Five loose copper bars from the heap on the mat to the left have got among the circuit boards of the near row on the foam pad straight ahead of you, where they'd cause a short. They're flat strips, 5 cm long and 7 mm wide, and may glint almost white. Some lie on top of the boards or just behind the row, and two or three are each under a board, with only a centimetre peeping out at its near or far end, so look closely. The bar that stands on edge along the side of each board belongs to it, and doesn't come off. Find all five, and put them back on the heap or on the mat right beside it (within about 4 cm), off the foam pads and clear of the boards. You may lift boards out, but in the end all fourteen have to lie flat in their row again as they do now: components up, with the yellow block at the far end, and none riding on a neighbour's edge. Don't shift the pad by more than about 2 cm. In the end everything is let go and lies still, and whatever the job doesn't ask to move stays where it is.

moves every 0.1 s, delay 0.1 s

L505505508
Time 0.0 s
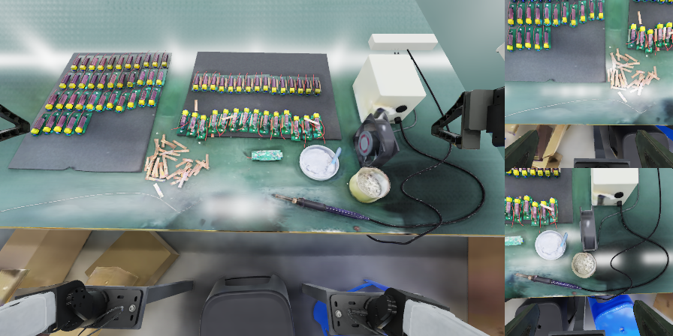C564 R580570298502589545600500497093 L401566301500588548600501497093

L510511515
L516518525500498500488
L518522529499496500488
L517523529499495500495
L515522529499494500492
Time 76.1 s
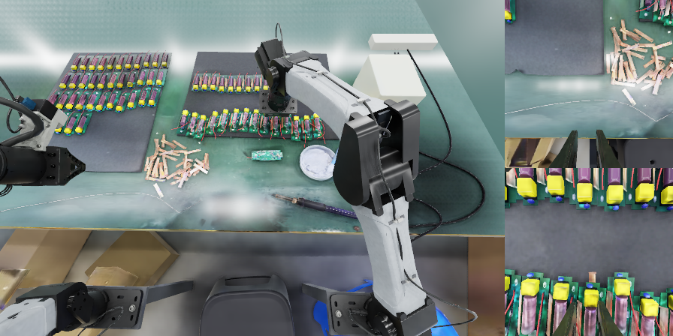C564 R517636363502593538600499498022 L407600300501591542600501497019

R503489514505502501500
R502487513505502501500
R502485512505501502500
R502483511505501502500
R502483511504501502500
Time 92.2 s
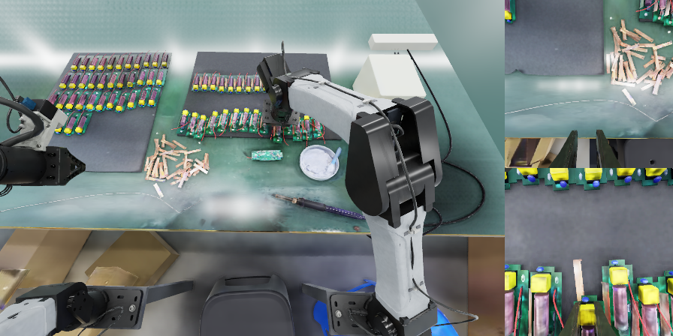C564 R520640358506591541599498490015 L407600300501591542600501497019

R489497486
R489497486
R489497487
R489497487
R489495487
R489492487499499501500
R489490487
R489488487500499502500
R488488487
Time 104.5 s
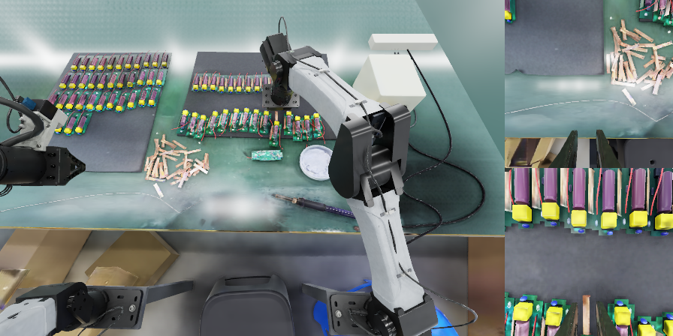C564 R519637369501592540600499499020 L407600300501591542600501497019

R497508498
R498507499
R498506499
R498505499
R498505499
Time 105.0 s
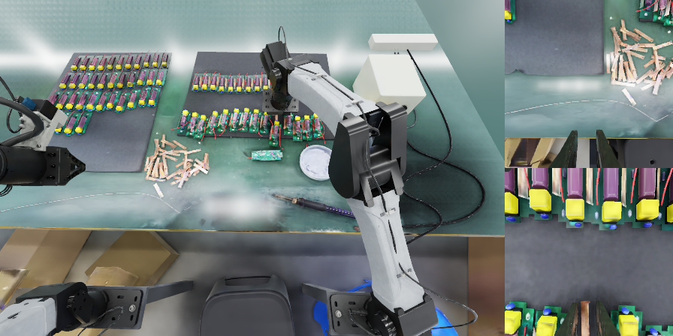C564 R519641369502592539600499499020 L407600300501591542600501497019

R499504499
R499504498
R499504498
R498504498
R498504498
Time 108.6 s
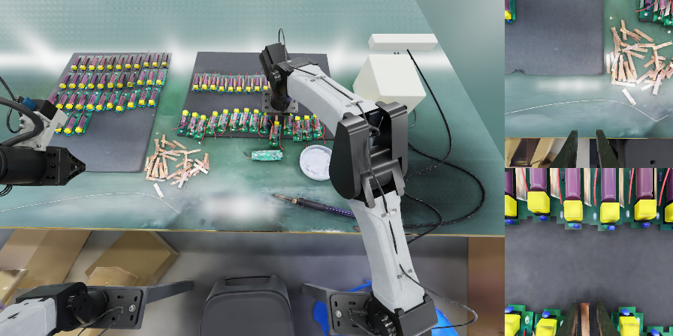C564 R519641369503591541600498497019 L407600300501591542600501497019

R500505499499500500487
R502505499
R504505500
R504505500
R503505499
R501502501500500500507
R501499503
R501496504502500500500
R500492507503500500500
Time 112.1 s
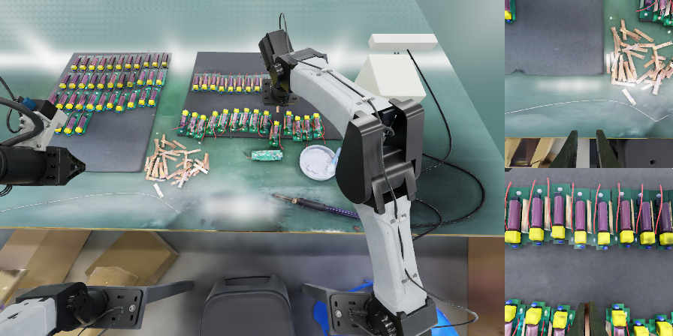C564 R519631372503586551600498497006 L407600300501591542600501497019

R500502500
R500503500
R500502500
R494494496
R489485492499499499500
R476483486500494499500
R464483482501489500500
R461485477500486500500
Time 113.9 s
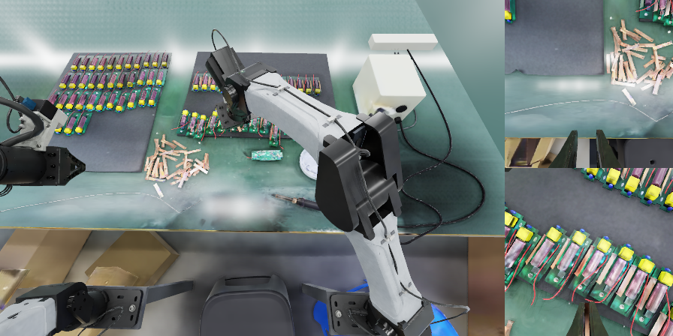C564 R484629351483589542591498541006 L407600300501591542600501497019

R462488472500480500500
R462487473500481500500
R459490475501481501500
R459500475500481500500
R462511473498481499500
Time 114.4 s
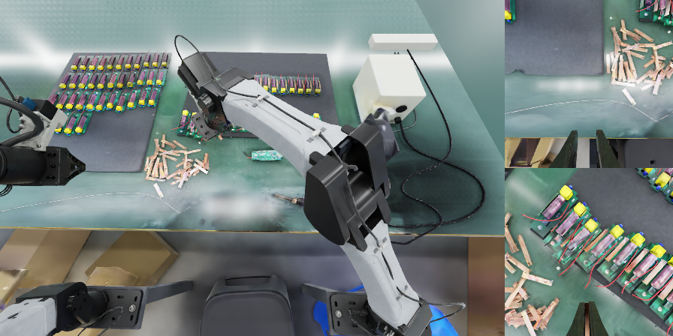C564 R469625341473588538580499561006 L407600300501591542600501497019

R475517481497486498500
R484528486497491497500
R491532491498495497500
R492533492498496498500
R494536488497496496500
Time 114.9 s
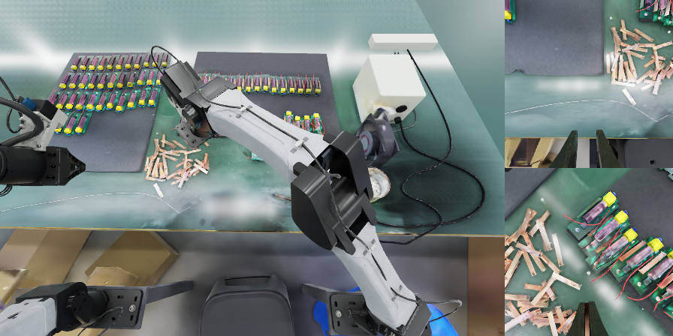C564 R460627336467588535572500570006 L407600300501591542600501497019

R496537487496496496500
R498533488496497496500
R500531490496497496500
R500529491497498496500
R500530491497498496500
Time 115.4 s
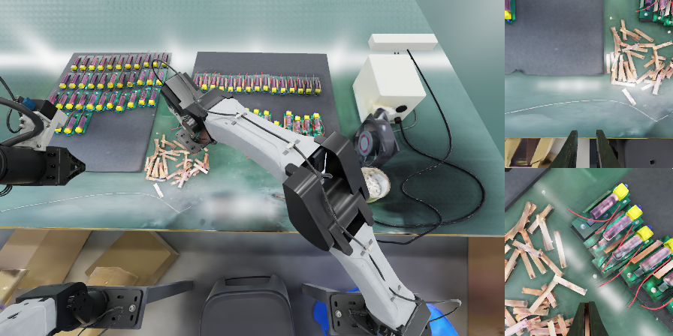C564 R458632335466588534571500571006 L407600300501591542600501497019

R501532491497498496500
R501532491496498496500
R502530491496498496500
R502527491496498496500
R502524491497498496500
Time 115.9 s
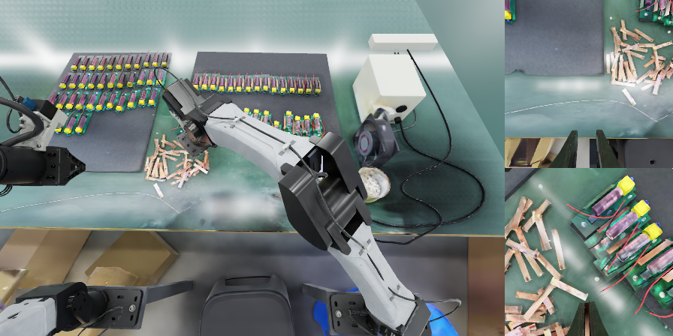C564 R458635335466588534571500571006 L407600300501591542600501497019

R502522491497498496500
R502522491497498496500
R502521492497498496500
R502521491497498496500
R501518492497498497500
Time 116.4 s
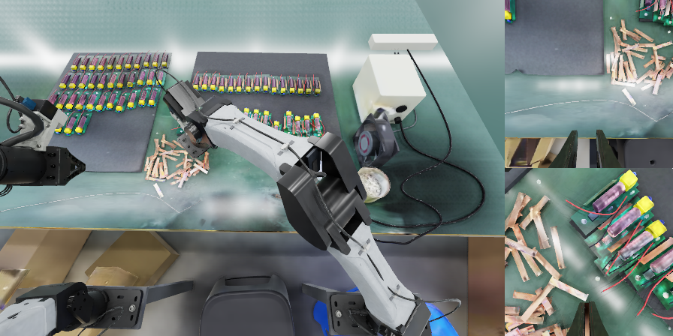C564 R458637334467588533570500571006 L407600300501591542600501497019

R501512495498498498500
R500504498
hold
hold
hold
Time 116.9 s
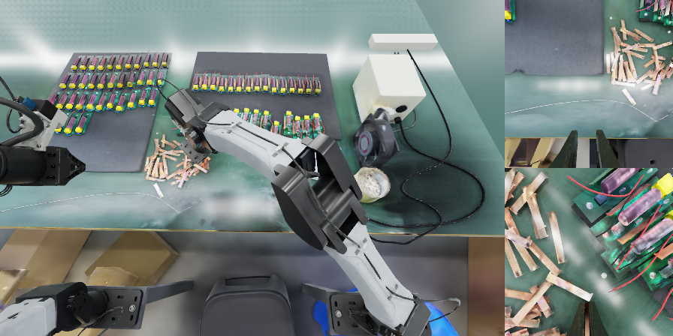C564 R458641333469590531569499572006 L407600300501591542600501497019

R500499500500500500517
R500499500500500500517
R500499501500501500509
hold
hold
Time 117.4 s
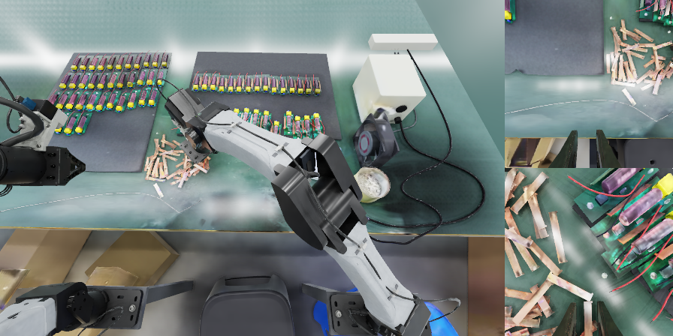C564 R458641332469590531569499572022 L407600300501591542600501497019

hold
R501488499
R504478497
R513460500501504501500
R521441505503507503500
R530438513505513505500
R537443521506518506500
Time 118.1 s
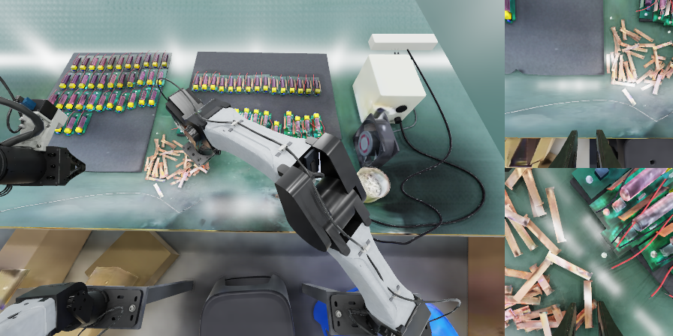C564 R463638329473593527570500572022 L407600300501591542600501497019

R540459523505519504500
R544475524504521502500
R546482522503522501500
R540480520504520502500
R541474523505522503500
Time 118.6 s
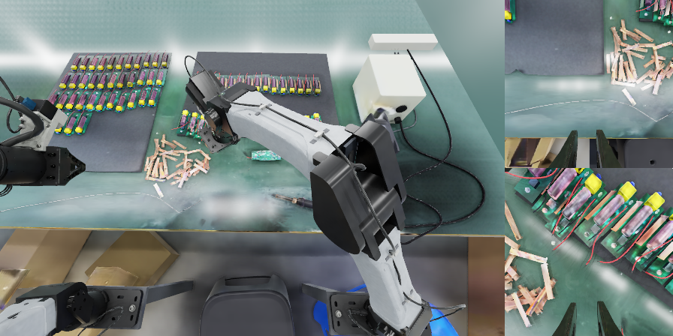C564 R477633334478592531583501556022 L407600300501591542600501497019

R544471524506523503500
R540471522506521502500
R543473522506521502500
R545475522505522501500
R541476520505520501500
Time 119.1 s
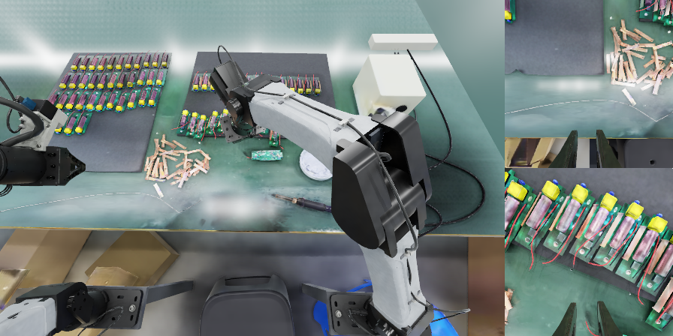C564 R490632341486592536594501535022 L407600300501591542600501497019

R544476521505522501500
R547476519505523501500
R543475517505520501500
R544478519505520500500
R541480519505519500500
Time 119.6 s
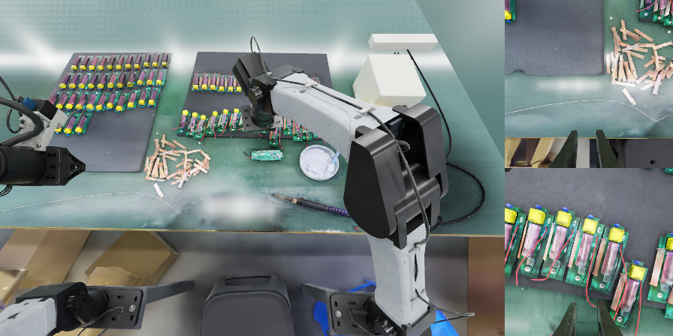C564 R505632347495593537599501513022 L407600300501591542600501497019

R538481519505518500500
R530482517505515500500
R521486518505511500500
R514490518506508500500
R512495518505506499500
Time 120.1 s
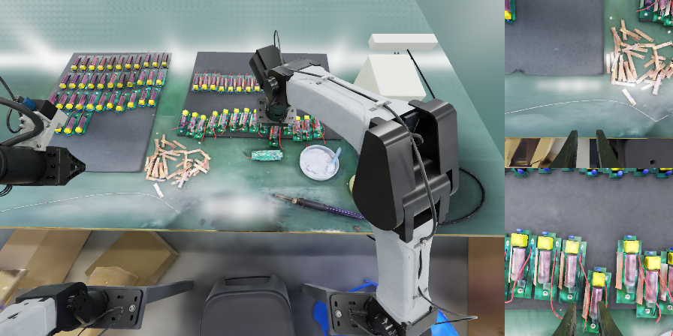C564 R514631351500592538600501497022 L407600300501591542600501497019

R513501516504506499500
R513502516503506499500
R512500515503505499500
R511498516504505499500
R511498516504505499500
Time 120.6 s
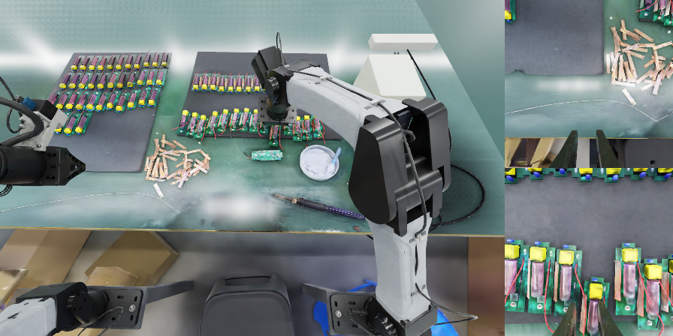C564 R515634354501592538600501495022 L407600300501591542600501497019

R510497515504505499500
R510495513504505499500
R510493512504504499500
R509491512504504499500
R509491512504504499500
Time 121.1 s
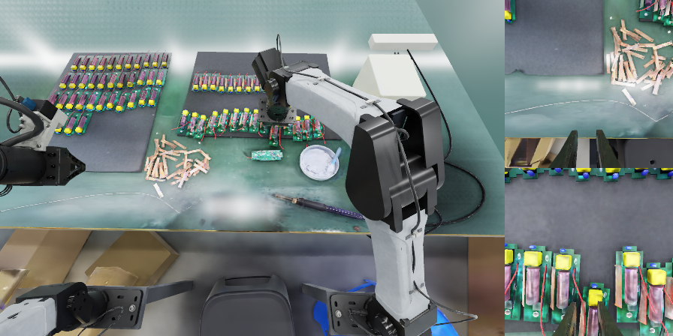C564 R515635355501592538600501494022 L407600300501591542600501497019

R510492511504504499500
R509494508503504499500
R506496505502502499500
R502497503
R500498501
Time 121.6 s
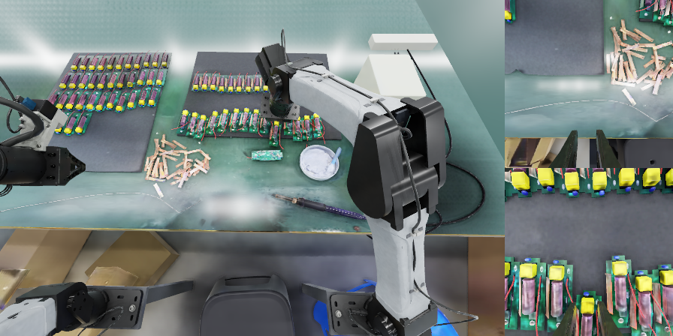C564 R518634357504591541600500491022 L407600300501591542600501497019

hold
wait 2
R497503499
R496507498499500500500
R496508496
R497511495
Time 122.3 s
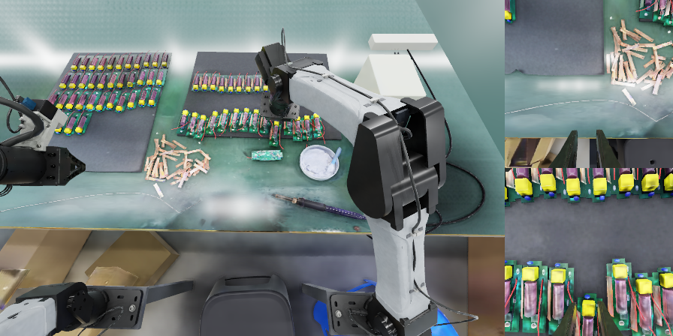C564 R518633358503591542600501491022 L407600300501591542600501497019

R498513495497500499500
R498515494496500498500
R499517493495500498500
R499516494496500498500
R498512495497499499500
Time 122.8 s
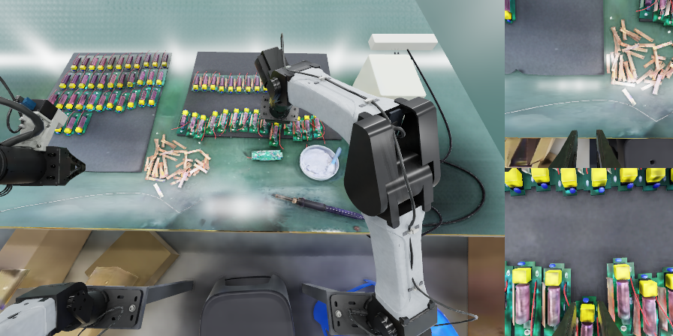C564 R518637358505592540600499490022 L407600300501591542600501497019

R498508496
R498507496
R497507496
R497507495
R497507495
R497507495
R498507496
R499506496
R498505496
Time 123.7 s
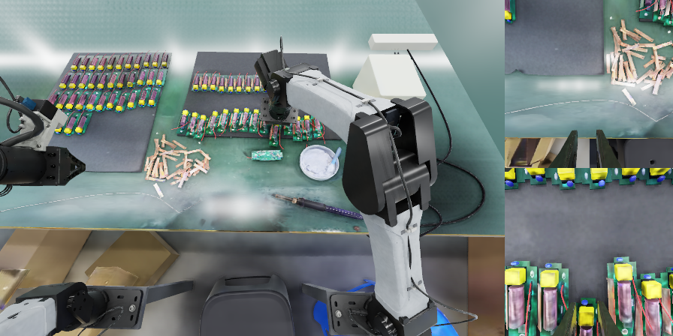C564 R518638358505592539599499490022 L407600300501591542600501497019

R498503497
R499502497
R499502497
R499502497
R498501498
R498500499
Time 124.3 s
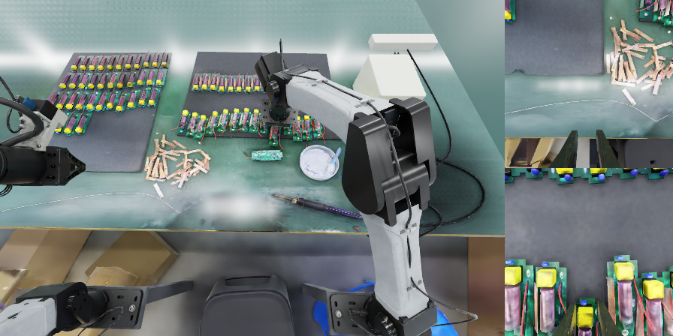C564 R518639357505592538599498490022 L407600300501591542600501497019

hold
hold
hold
hold
R500500500500500500488
R500500500500500500488
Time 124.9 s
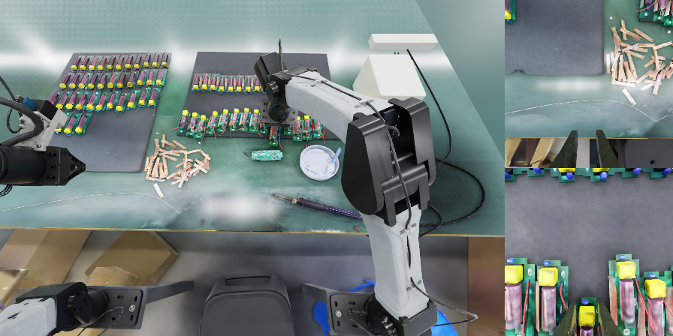C564 R518639357505592538600498490019 L407600300501591542600501497019

R500500500500500500494
R500500500500500500495
R500500500500500500495
hold
R503498502500500500506
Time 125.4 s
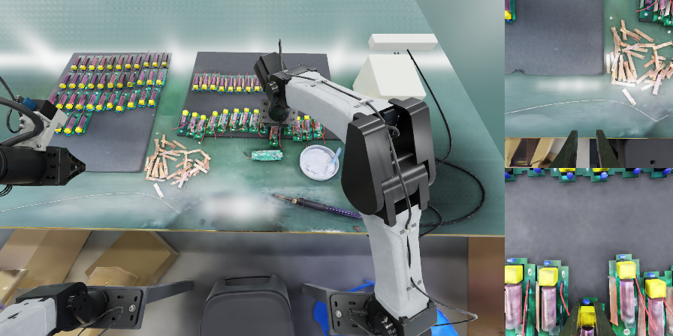C564 R518639357505592538600498490015 L407600300501591542600501497020

R505496504
R506496508
R505495512
R504496516
R505496519
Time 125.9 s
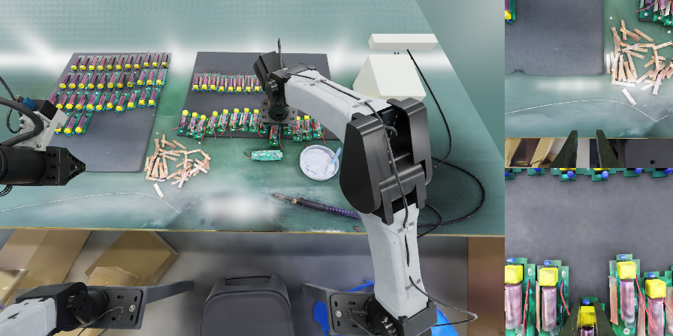C564 R518639357506593537600498491015 L407600300501591542600501497020

R506496519
R507496518
R507496516
R508496515
R508497516
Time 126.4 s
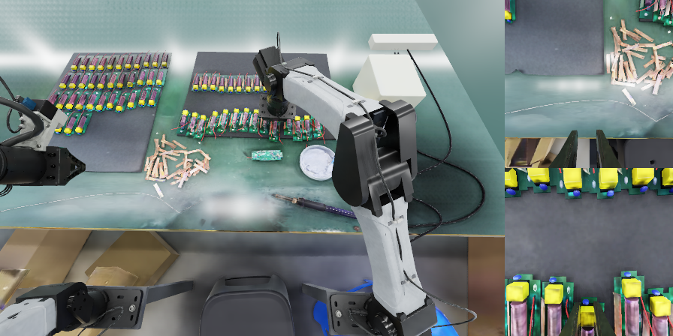C564 R517639361505593537600498491015 L407600300501591542600501497020

R506498514
R505499512
R506499509
R506499508
R506499507
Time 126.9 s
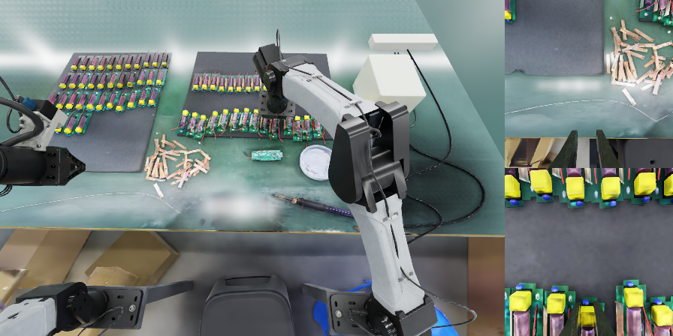C564 R517639363505593537600498492015 L407600300501591542600501497020

R506499507
R506499507
R506500506
R506500505
R505500503
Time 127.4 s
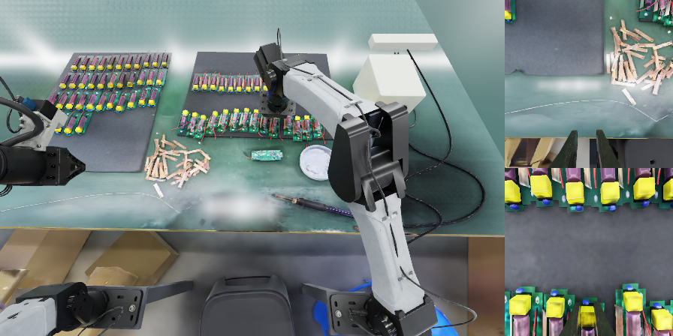C564 R517639364504593538600499492015 L407600300501591542600501497020

R504500502
R502500501
hold
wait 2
R501500501500501499514
R502500500500501499508
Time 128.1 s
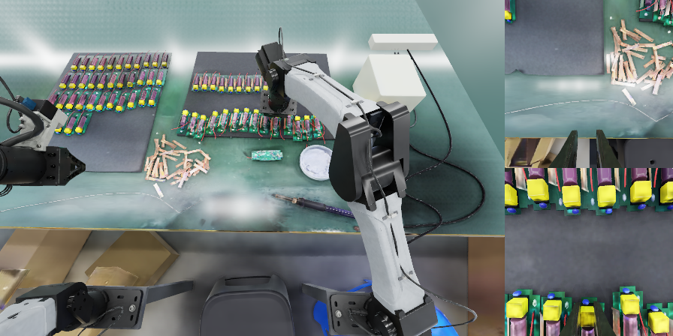C564 R518640365504593538600499491017 L407600300501591542600501497020

hold
R499496499
R499497499
R498497499
R498497499
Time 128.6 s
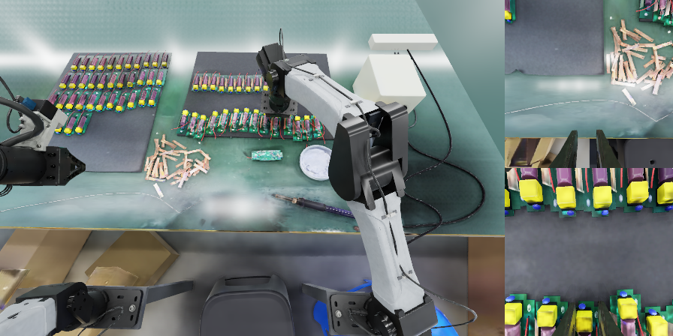C564 R519640365506592538600498491023 L407600300501591542600501497020

R498497499
R498497499
R498491499501500501500
R497486499502500501500
R497480499503500502500
R497475500504500502500
R497469499505500502500
R496464499506500502500
R497466500506500502500
R498472499505500502500
R499480498503500502500
R499485497
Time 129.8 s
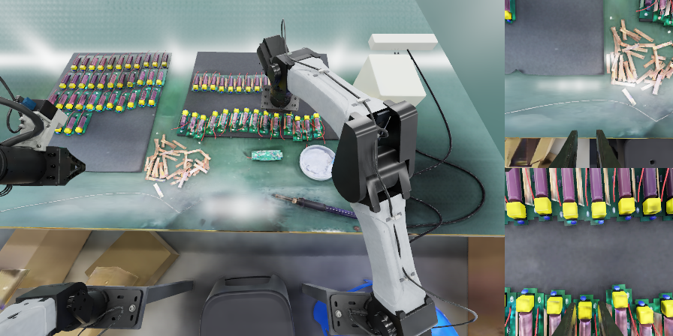C564 R519635366505591540600499490023 L407600300501591542600501497020

R498485498
R497485498
R497484499503500502500
R498488500
R498494500
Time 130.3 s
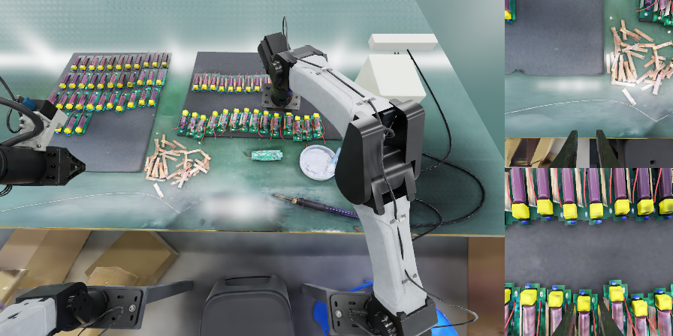C564 R519632365505591542600500490023 L407600300501591542600501497020

R498501500
R498504499
R498504499
R498504499
R498504499
R499504499
R499504499
R499504499
R498502500
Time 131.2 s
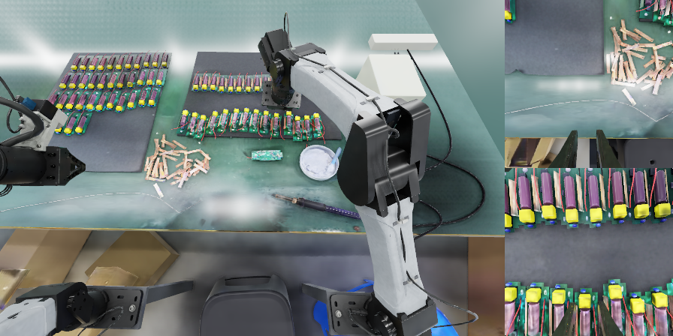C564 R519631365504590543599500490023 L407600300501591542600501497020

R498502500
R499502500
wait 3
R500490500
R500479499
R503467492501498500500
R505461486503496501500
R509467475502494500500
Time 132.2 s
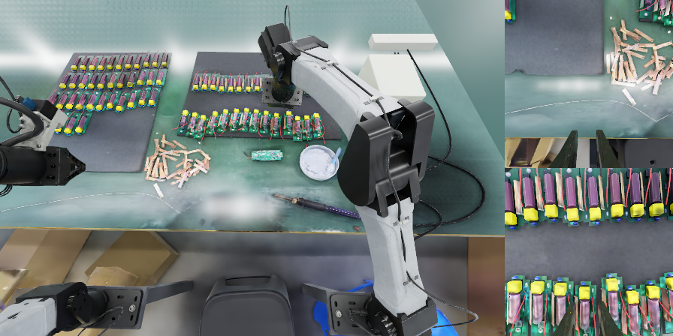C564 R520627363504591541600500490023 L407600300501591542600501497020

R511469471504492501500
R513477467504491500504
R515487462502490499500
R516492459502490499505
R516493459502490499500
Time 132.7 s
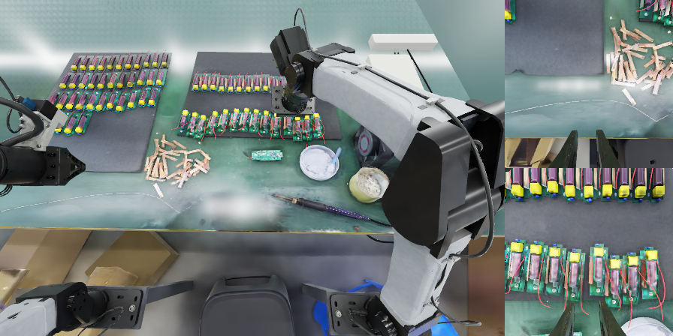C564 R524621350500590543600501499027 L407600300501591542600501497020

R513491468502491500500
R512491469502491500500
R512493466503490500500
R514495463502491499500
R514494463502490499507
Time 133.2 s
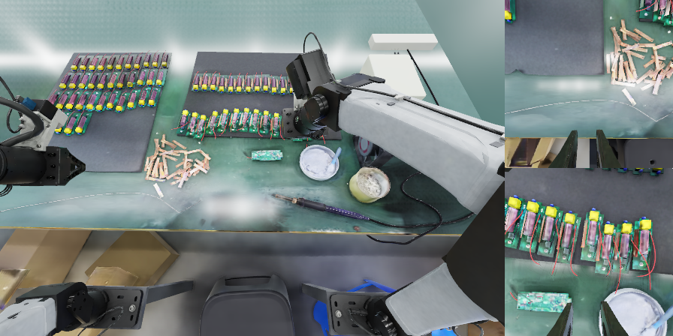C564 R528621334494590544599501510029 L407600300501591542600501497020

R514494462503490500507
R515496460502490500500
R512496472502492500500
R512496473502492500500
R514498468502492500500
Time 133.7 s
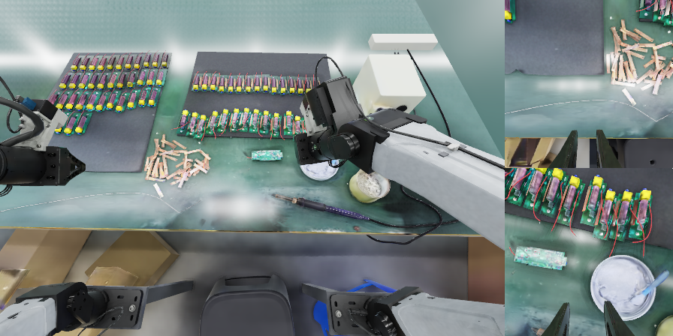C564 R532620319489589545598501521035 L407600300501591542600501497020

R517499460502491499500
R513497472503493500500
R513498473502492500507
R514501468501492499507
R515502463501491499500
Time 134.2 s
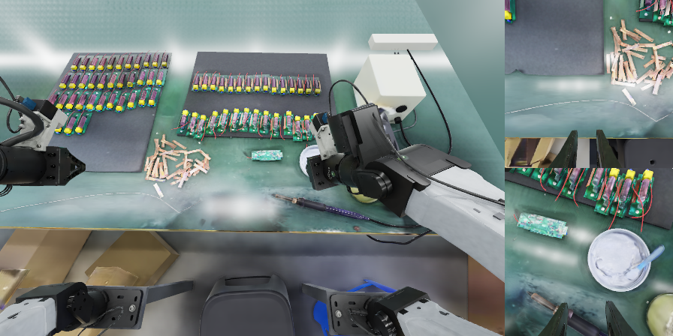C564 R537619306485587546595501530040 L407600300501591542600501497020

R512501470501492499500
R511501474501493499500
R510503476500494499500
R509504478500495499500
R508503482500495500500
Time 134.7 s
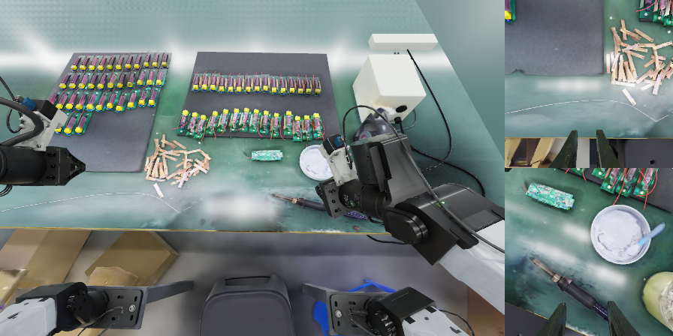C564 R541619294481586547592500538041 L407600300501591542600501497020

R507504484499496500500
R507504487499496499500
R506504489499497499500
R506504489499497499500
R506504488
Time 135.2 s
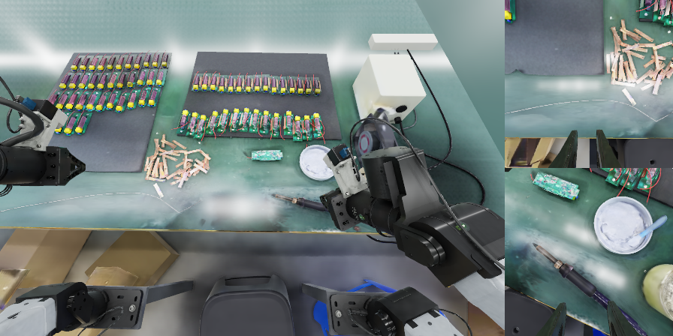C564 R542619289479586547591500542041 L407600300501591542600501497020

R506504489
R505504492
R504504495
R504504496
R504504496
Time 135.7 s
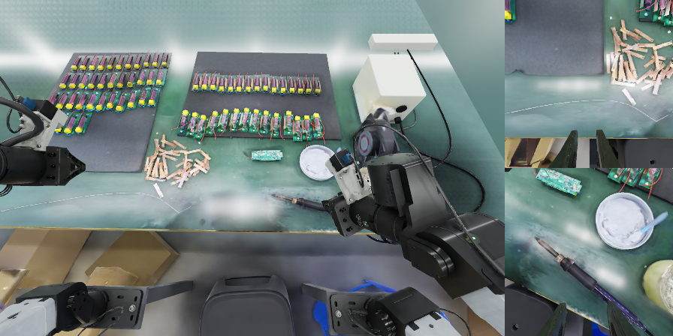C564 R543618287478585547590499543041 L407600300501591542600501497020

R504504496
R504504497
R502503498
R501502498
R501502499
hold
